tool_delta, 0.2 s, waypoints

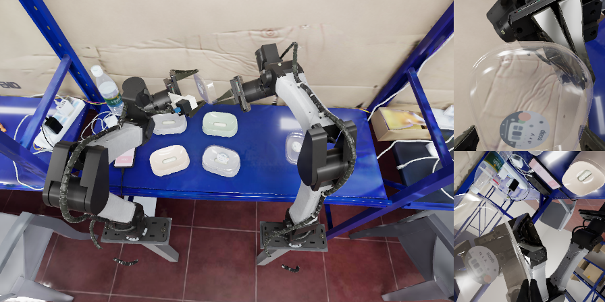R -19 590 484, -93 36 -8, 30 60 -74, 3. L -71 579 530, 89 -3 45, 25 86 -44, 93. Camera 848, 2 88 48, 100 -2 0

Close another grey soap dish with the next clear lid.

R502500501499500501497 L505505499501497498501
